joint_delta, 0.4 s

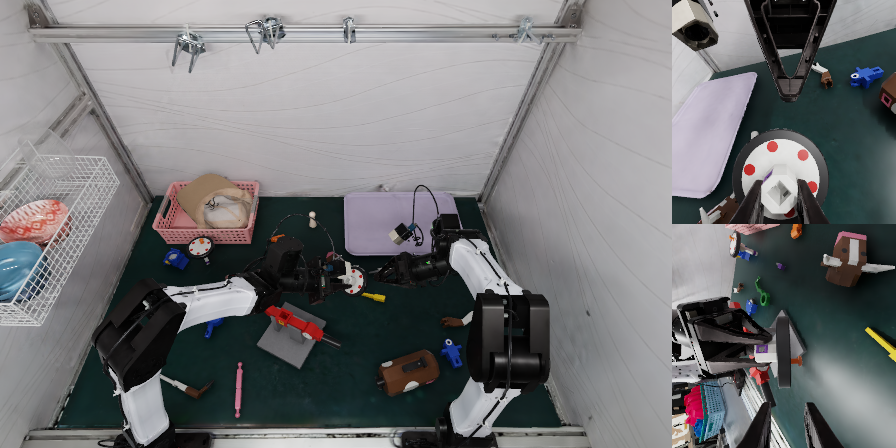R joints 3 98 72 -57 -55 -13, 327 -174 171, 9 83 -56, 28 -56 -78, 26. L joints -38 108 64 17 33 38, 333 -89 149, 23 -89 -39, -95 -11 -30, 22. Camera -125 -61 900, 65 -1 -76, -1 -100 0

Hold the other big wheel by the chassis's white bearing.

R545520488622510574499 L500502500495496500478
